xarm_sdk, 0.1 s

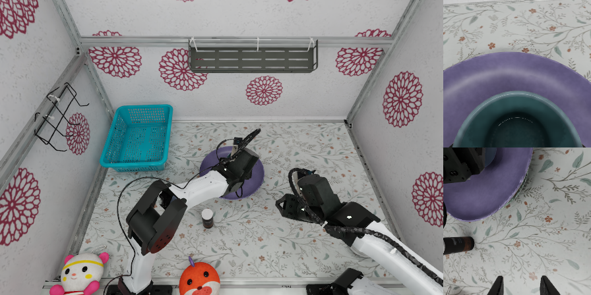R 230 -135 171, 51 40 -76, 1 -89 -46, 30. L 432 0 114, 78 -7 -62, -9 -100 -1, 72. Camera -109 53 880, 63 0 -78, 0 -100 0
right.set_servo_cartesian([229.6, -135.4, 171.4, -149.0, -27.2, -15.0])
right.set_gripper_position(279)
left.set_servo_cartesian([431.8, 0.0, 113.7, -178.7, -51.9, -6.5])
left.set_gripper_position(671)

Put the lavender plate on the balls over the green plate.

right.set_servo_cartesian([229.4, -135.5, 171.3, -149.1, -27.2, -15.0])
right.set_gripper_position(281)
left.set_servo_cartesian([432.1, -0.3, 112.0, -178.5, -52.0, -6.6])
left.set_gripper_position(574)
